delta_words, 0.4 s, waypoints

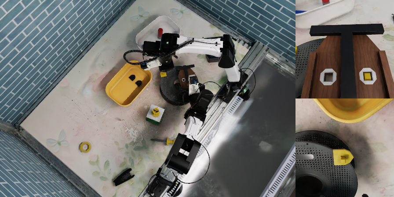R 81 1257 513, 0 100 0, -22 0 98, 36. L 206 1305 438, -17 48 86, 98 0 19, 84. Camera 1417, 0 96 27, 100 0 0

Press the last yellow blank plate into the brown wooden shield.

R left 1 down 74 away 1 tipaway 0 open 1 L right 0 tipaway 0 close 41
